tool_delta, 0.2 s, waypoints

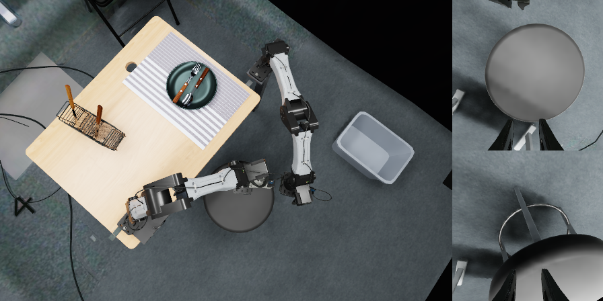R 263 1246 19, -15 98 -14, -23 -18 -96, 28. L 80 1070 30, 20 97 -12, -11 -10 -99, 28. Camera 1712, 0 99 15, 100 0 0

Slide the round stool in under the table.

R499502499500500501499 L514536529494500514500
